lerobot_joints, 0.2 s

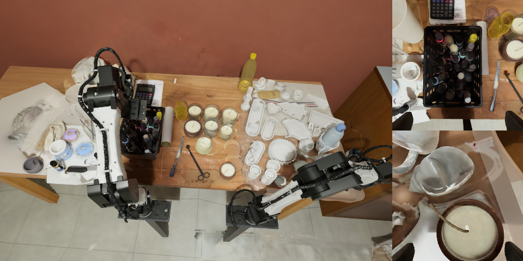R joints -72 108 74 -40 -21 -49, 181 -584 67, 42 -13 -90, -34 -94 -2, 93. L joints 13 77 99 -84 6 11, 276 265 314, 47 0 -88, 0 -100 0, 94. Camera -191 6 968, 52 2 -85, 6 -100 1
{"right_j1.pos": -71.8, "right_j2.pos": 107.6, "right_j3.pos": 73.6, "right_j4.pos": -39.6, "right_j5.pos": -21.3, "right_j6.pos": -49.3, "right_grip.pos": 99, "left_j1.pos": 13.0, "left_j2.pos": 77.5, "left_j3.pos": 98.8, "left_j4.pos": -84.2, "left_j5.pos": 5.9, "left_j6.pos": 11.5, "left_grip.pos": 100}

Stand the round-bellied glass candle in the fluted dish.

{"right_j1.pos": -69.5, "right_j2.pos": 96.5, "right_j3.pos": 69.1, "right_j4.pos": -45.9, "right_j5.pos": -20.8, "right_j6.pos": -50.4, "right_grip.pos": 100, "left_j1.pos": 13.0, "left_j2.pos": 77.5, "left_j3.pos": 98.8, "left_j4.pos": -84.2, "left_j5.pos": 5.9, "left_j6.pos": 11.5, "left_grip.pos": 100}
